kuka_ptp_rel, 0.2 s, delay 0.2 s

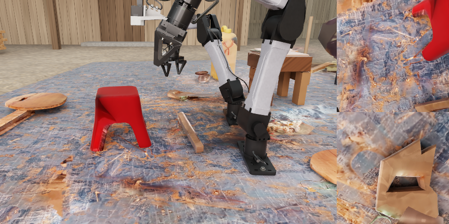R joints -51 124 120 -83 0 -11, 274 -509 133, 5 -3 -100, -65 -76 -1, 92. L joints 13 77 100 -85 6 12, 276 227 300, 45 0 -89, 0 -100 -1, 92. Camera 214 920 384, 6 -95 -31, -100 -6 0

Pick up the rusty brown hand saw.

R: PTP_REL {A1 -0.05, A2 0.06, A3 0.11, A4 -0.05, A5 -0.12, A6 -0.06}
